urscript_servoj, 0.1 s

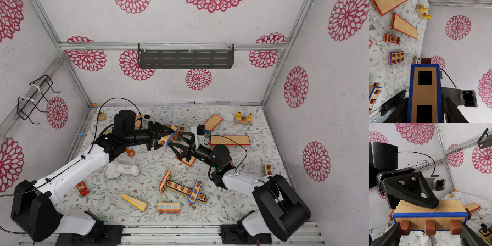R joints 32 82 31 63 -30 26, 292 -24 274, 46 87 18, 86 -39 -32, 77. L joints -30 82 65 -10 39 -79, 304 2 281, 29 -89 -35, 20 -30 93, 45. Camera -130 -65 890, 63 1 -77, 0 -100 -1
servoj([0.5536, 1.4322, 0.5420, 1.0910, -0.5186, 0.4476]) # right
rq_move(42) # right
servoj([-0.5153, 1.4245, 1.1363, -0.1780, 0.6837, -1.3809]) # left
rq_move(129) # left

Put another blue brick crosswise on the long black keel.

rq_move(155) # right
servoj([-0.5082, 1.4172, 1.1362, -0.1894, 0.6926, -1.3824]) # left
rq_move(127) # left
